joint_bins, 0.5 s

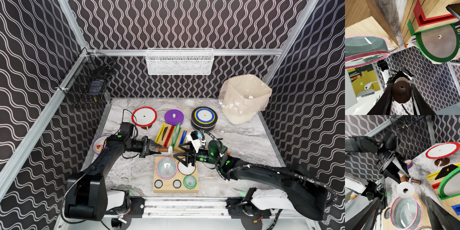R joints 50 75 30 34 -24 24, 201 36 196, 27 95 -16, 82 -32 -48, 78. L joints -4 73 46 -42 64 -91, 225 133 165, 7 -90 -43, 94 -8 33, 29. Camera -130 56 870, 63 1 -77, 1 -100 -1

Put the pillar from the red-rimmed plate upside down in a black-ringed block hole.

128 128 128 127 128 128 222 128 126 127 130 128 125 0
